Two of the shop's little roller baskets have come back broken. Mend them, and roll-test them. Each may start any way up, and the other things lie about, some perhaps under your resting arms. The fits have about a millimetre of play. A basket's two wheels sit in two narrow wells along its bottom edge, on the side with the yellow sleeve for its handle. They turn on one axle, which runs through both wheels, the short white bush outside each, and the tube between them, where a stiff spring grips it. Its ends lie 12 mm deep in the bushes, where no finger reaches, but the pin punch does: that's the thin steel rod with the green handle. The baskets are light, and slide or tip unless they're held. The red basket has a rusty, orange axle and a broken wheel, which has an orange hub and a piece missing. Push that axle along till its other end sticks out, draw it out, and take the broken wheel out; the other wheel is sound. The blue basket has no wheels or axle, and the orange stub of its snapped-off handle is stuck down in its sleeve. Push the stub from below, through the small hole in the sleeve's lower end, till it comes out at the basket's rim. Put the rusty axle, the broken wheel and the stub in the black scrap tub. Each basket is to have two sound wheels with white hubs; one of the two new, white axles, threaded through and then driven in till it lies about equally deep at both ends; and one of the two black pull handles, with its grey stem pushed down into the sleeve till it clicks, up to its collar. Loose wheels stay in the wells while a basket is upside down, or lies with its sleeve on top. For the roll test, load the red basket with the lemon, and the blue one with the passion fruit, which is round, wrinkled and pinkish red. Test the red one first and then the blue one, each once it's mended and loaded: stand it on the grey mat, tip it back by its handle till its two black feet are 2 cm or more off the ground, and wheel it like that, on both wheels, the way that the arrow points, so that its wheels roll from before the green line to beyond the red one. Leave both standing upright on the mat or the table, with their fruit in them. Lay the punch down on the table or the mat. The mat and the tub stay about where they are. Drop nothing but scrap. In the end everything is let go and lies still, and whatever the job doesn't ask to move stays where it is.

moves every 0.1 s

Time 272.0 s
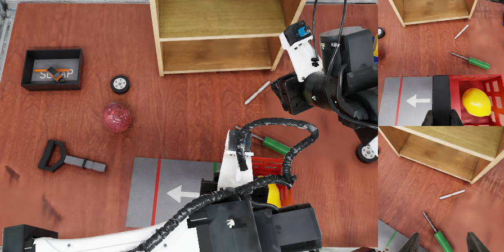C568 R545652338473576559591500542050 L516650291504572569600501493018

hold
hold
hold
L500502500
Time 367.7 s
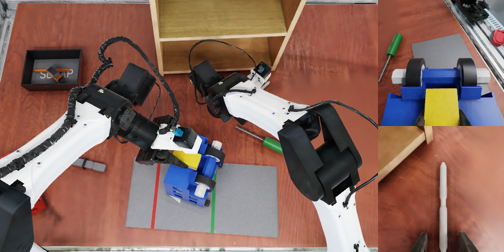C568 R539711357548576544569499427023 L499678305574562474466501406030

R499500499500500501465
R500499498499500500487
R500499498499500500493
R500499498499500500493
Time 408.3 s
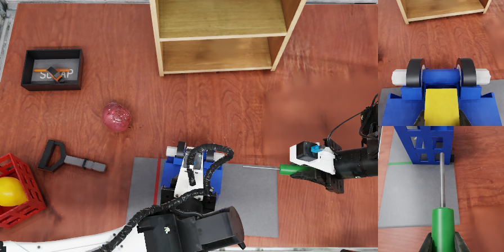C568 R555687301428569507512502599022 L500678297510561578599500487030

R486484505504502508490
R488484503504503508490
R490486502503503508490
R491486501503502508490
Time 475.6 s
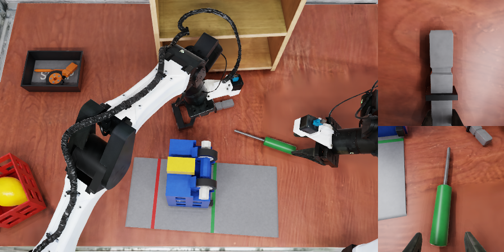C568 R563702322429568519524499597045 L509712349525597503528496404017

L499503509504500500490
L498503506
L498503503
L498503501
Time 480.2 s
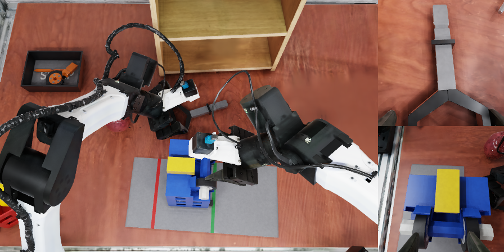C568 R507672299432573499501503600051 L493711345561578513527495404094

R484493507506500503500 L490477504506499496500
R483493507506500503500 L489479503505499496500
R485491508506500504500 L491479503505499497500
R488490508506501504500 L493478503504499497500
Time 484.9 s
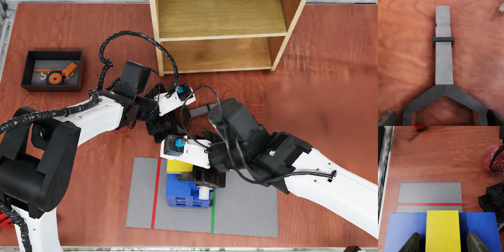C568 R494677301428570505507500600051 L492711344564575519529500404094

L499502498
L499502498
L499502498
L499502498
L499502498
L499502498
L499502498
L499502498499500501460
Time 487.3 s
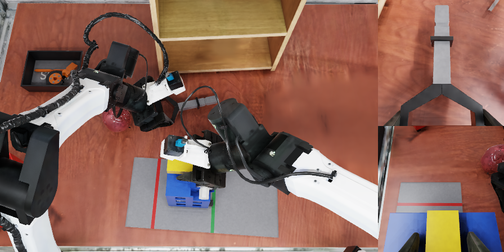C568 R494677301428570505507500600051 L483701344559580512528494404076

L480440502506510493490
L485445505508508493490
L484445499508509492490
L482447492507510492490
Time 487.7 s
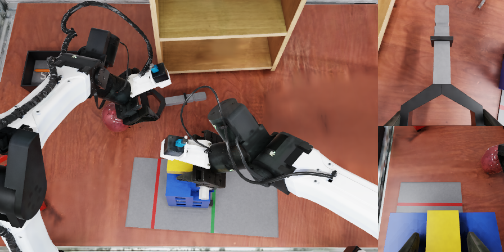C568 R494677301428570505507500600051 L476693343559580508523493403076

L477445489507511492490
L482450494508509492490
L482453488508509492490
L481457482507510492490
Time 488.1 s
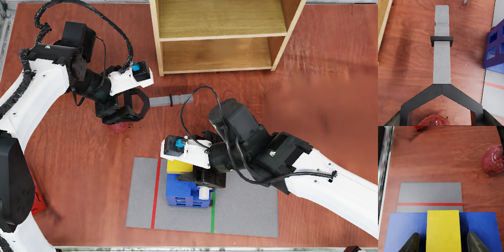C568 R494677301428570505507500600051 L467685339560580504517492402076

L476457477507511492490
L482460483507509492490
L483464480508509492490
L483468476508509492490
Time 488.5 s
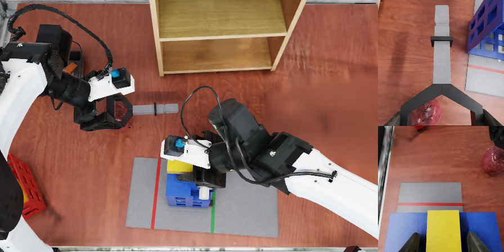C568 R494677301428570505507500600051 L459680333561579500510492401076

L479470469507509492490
L484474474506507492490
R500500500500500500460 L486480471505507493490
R500501500499500500460 L487485468505508493490
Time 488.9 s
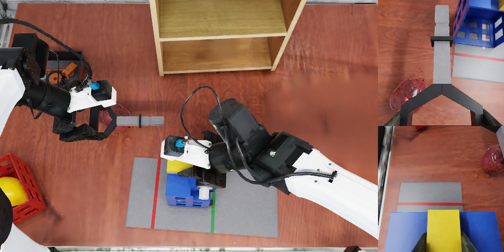C568 R494677301429570505507500600031 L451677324561579497504493400076

R500501500499500500468 L483487463505508493490
R499501500499500500470 L487486472505506493490
R499500500499500500470 L489489472506506493490
R499500500499500500470 L492493472505506494490
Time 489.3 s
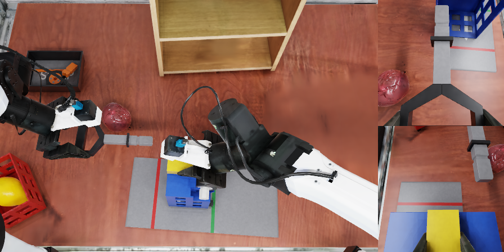C568 R494677301429570505507500600030 L446678314563578493499493400076

L491495470505505494490
L491494475505504495490
L494493481505503496490
L502493487505503496490
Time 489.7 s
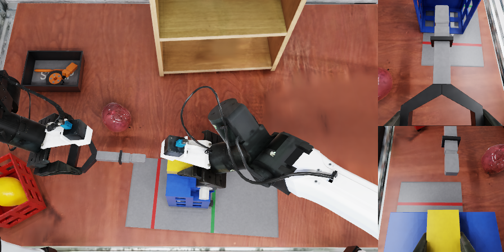C568 R494677301429570505507500600030 L443679307564576492495494400076

L508492491504502497490
L511492493504501497490
L511492496504500497490
L512492497503500497490
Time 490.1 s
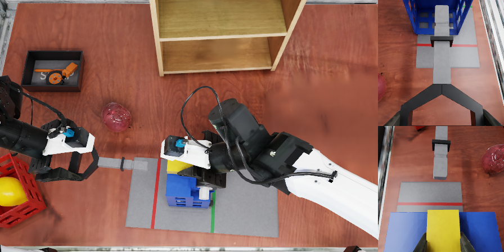C568 R494677301429570505507500600030 L444679304564576491493494400076

L512492499503499497490
L513492500503498497490
L511492500503498496490
L508491502503498496490
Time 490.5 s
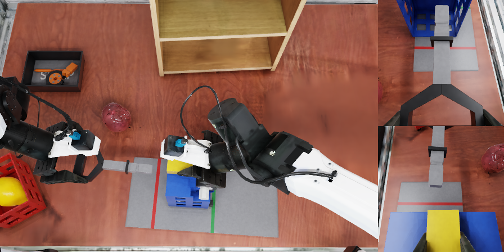C568 R494677301429570505507500600030 L446680303564577490492494401076

L505491503503498496490
L505491503503498496490
L505491503504498496490
L505491503504498496490
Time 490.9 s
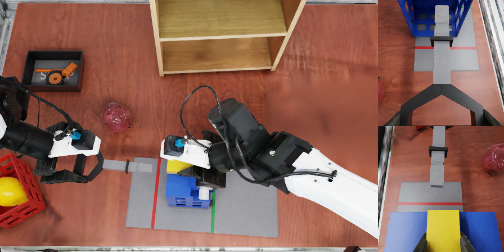C568 R494677301429570505507500600030 L446679303563577491493495400076

L505492502503498496490
L505493502502499496490
L504496501501499497490
L502498501
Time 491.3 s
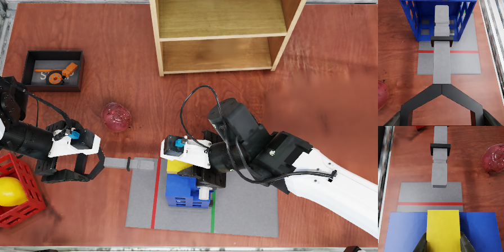C568 R494677301429570505507501600030 L448678304566575494494497400076

hold
hold
hold
hold
L504501502501499500490
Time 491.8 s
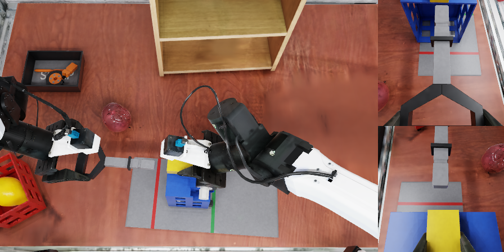C568 R494677301429570505507501600030 L448677304566575494494497400076

L508501504501498500490
L508501504
L508500504
L508500502
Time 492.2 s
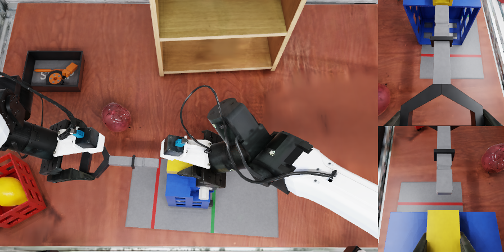C568 R494677301429570505507501600030 L450678304566575495495498400076

L508500501
L508500500
L508500500501500500490
L507500500
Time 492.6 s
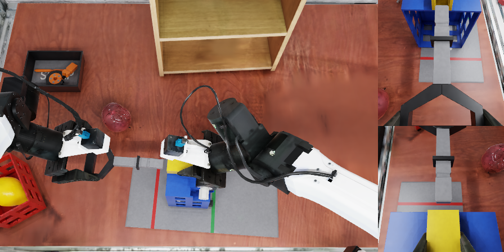C568 R494677301429570505507501600030 L453678304566575495495498400076

L505500501
L503500502
L501500502
hold
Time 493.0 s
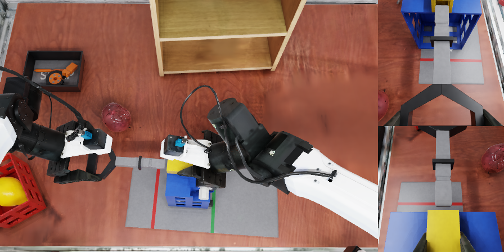C568 R494677301429570505507501600030 L453678304566575496496498400076

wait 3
L502499501
L502498501
L502498501
L502499501
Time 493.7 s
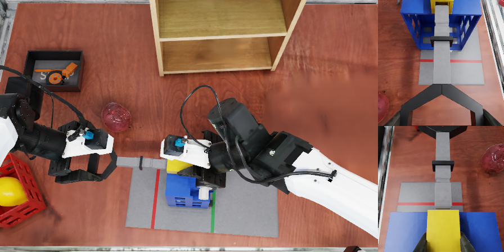C568 R494677301429570505507501600030 L454678304566575495495498400076

L502499501
L502499501
L502499501
L502499501
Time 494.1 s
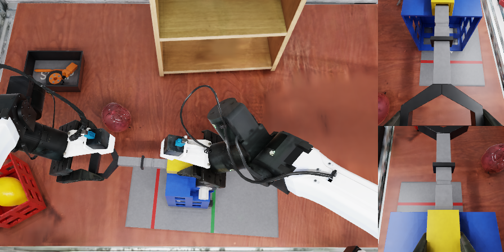C568 R494677301429570505507501600030 L455678304566575495495498400076

L502499501
L502499502
L504500500
L505500499
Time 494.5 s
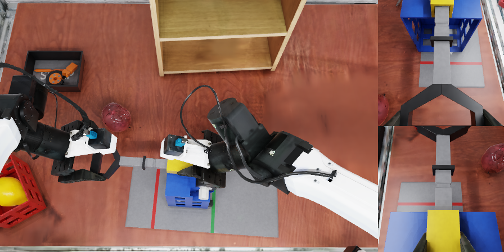C568 R494677301429570505507501600030 L455678304566575495495498400076

L504500500
hold
hold
hold
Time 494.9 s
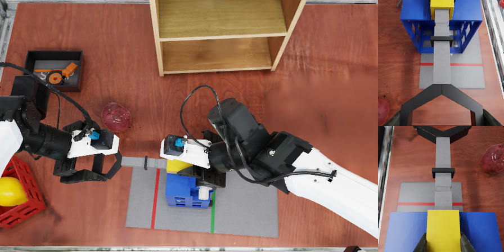C568 R494677301429570505507501600030 L456677304566575496495498400076

hold
L507500502
L513500503501498499490
L519499502
L519499501501499499490
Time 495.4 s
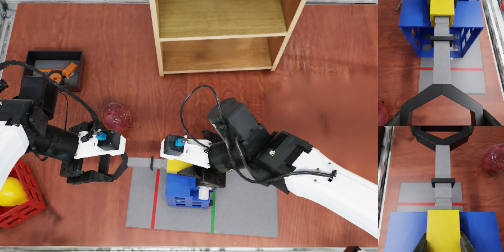C568 R494677301429570505507501600030 L460678303566575496496499400076

L520499502
L521499502
L515499502
L512499501
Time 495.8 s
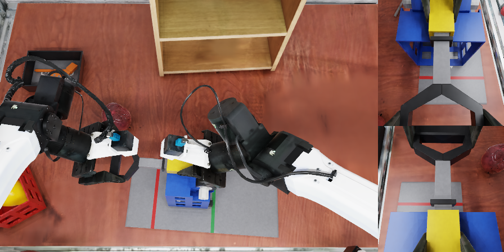C568 R494677301429570505507501600030 L466678303566575495495498400076

L510499501
L510499501
L506499500501501500490
L506499500
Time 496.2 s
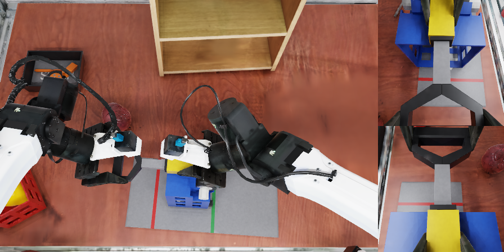C568 R494677301429570504507501600030 L467677303566575496496498400076

L504499501
L502499501
L500499502
L499499503
L499499503
L499499503
L499499502
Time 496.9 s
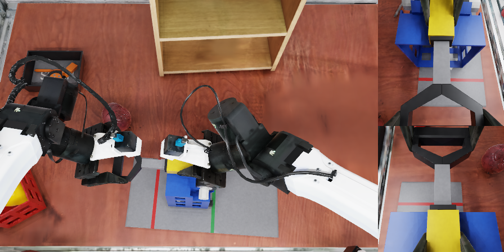C568 R494677301429570504507501600030 L467677303566575496496498400076

L499499502
L500499502
hold
hold
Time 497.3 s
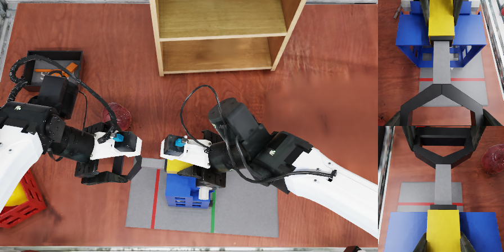C568 R494677301429570504507501600030 L467677303566575495494499400076

hold
hold
hold
L500500500500499499520
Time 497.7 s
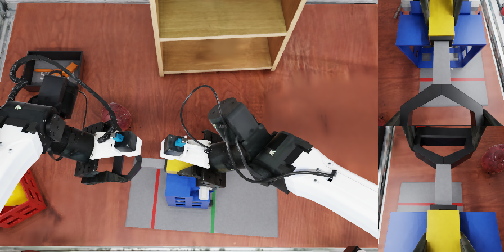C568 R494677301429570504507501600030 L467677303566575495494499400076

L500500500500499499520
L501501500500499500518
L498503501
R501501500500500500522 L489495502
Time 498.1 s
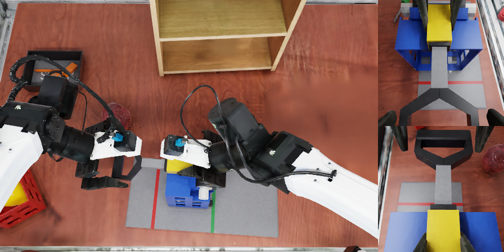C568 R494677301429570504507501600030 L467677302568573494493498400094

R501501500501500500522 L480486502
R501500500501500500519 L482487502
R503501505504501498500 L488494499
R503501505504501498500 L495503495498501503500
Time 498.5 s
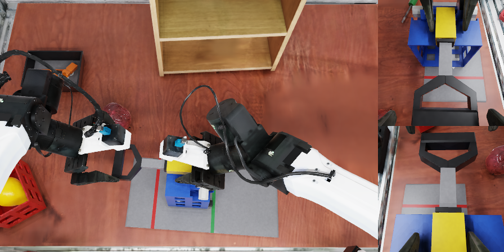C568 R493677299428569502506504600050 L463672304568573497495500400094

R503501505504501498500 L496504496498501503500
R511493505504500498500 L497504498499500503500
R518486504503500498500 L497504500
R529477504502503498500 L497504501
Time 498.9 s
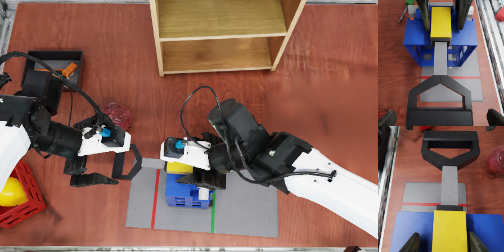C568 R493677299428569502505503600050 L463672303568573495494499400094

R538468504501506498500 L497504501
R538465504501507499500 L497504501
R538466506501511498500 L497504501
R538466510500515498500 L497504501
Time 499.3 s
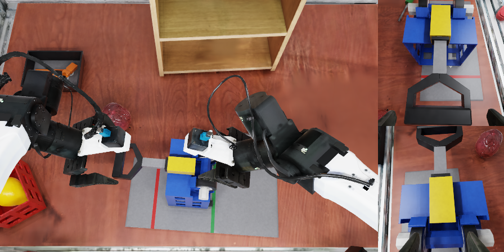C568 R507671300432573506515505599050 L463672303567574495494499400094

R528470511501514499500 L498503501
R530469514501517499540 L498502500
R534470515501520499540
R528472514502517500524
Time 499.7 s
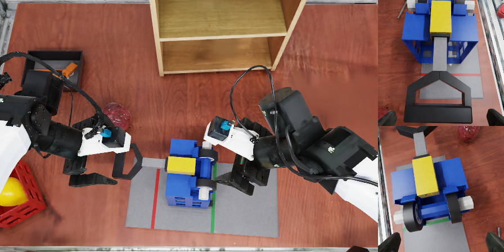C568 R517668303437576515531508595090 L463673303566575495495499400094

R531471515502519500500
R533471516501521499500
R526474514502517500500
R531474515502519499500
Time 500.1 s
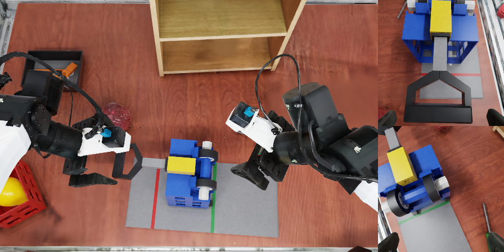C568 R526665306443579523548509587093 L463673303566575495495499400094

R535475514502520499500
R543474517501524498500
R546473518501526497500
R546475517501526497500
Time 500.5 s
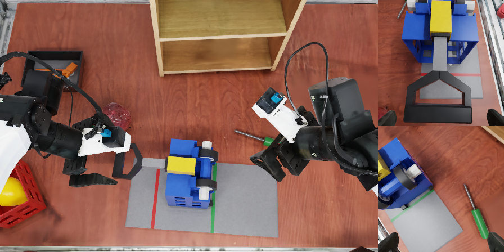C568 R538663310454583532567510573093 L463673303566575495495499400094

R546478516501526496500
R547481515501527496500
R547481515501527496500
R547482515502526496500 L502485499
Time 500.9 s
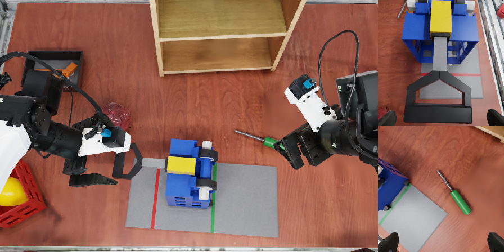C568 R551663314466587537583509555093 L463673303566575495495499400094

R546483516502525496500 L504470499
R534484513503519497500 L503468500
R530485512503517497500 L518475497500501499500
R528488513502516497500 L531486492497501499500
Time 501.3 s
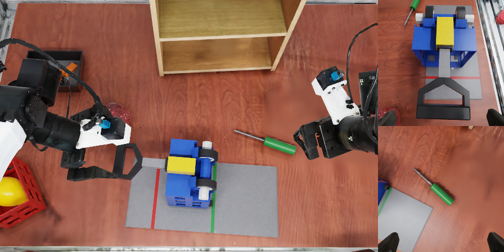C568 R563662317479589541594506535093 L465666304566575495494499400094

R532489514502518496500 L542488492
R533490515502518496500 L541493497500499499460
R531490514502517496500 L537497503503497499460
R528489513503515497500 L531501506504496499478
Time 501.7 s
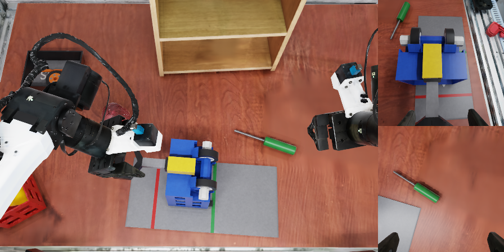C568 R571664319489591540598504519093 L478666300566575489491494401054

R523489512503512497500 L526504506504496499500
R518488511504510498500 L519503507504497499500
R516487510504508498500 L515503507504497499500
R515487510505507498500 L512504507504498499500
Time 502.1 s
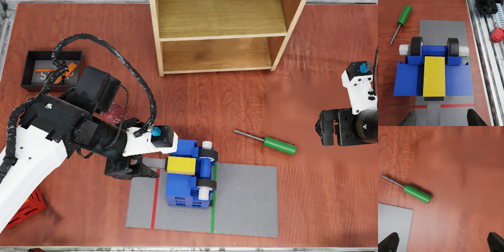C568 R576665320494592539599502510093 L484668300566575491493494400053

R514486510505507498500 L511507505504499499500
R512486510505506498500 L510506505504499499500
R512487511505506498500 L510506505504499499500
R512487511505506498500 L510505506504499499500
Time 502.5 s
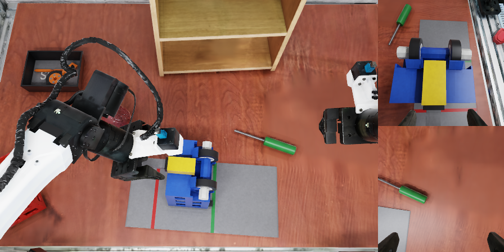C568 R578666320496592538600502506093 L486670300566575491494494400053

R512486511505506498500 L510505505504500499500
R511485511506505498500 L508504505503500499500
R509484510506504498500 L506503505503500499500
R507484510507503498500 L504502505503500499500
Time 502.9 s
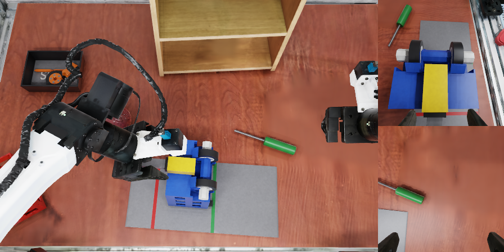C568 R579667321498593538600501503093 L488671300566574492494494400053

R506484510506502498500 L503501505503500499500
R506484510506502499500 L503501504503500499500
R506484510507502499500 L503501504503500499500
R505487508506502499500 L502500503
